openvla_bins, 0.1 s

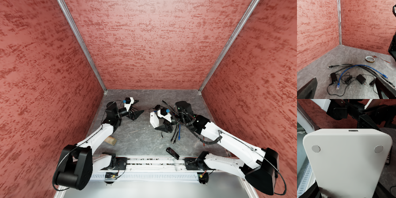R 51 149 567, -92 24 31, 4 -73 68, 69. L -62 51 645, 90 -31 31, 44 68 -59, 92. Camera 800, 1 -64 -77

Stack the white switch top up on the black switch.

128 126 127 128 126 130 148 128 133 120 127 136 131 255
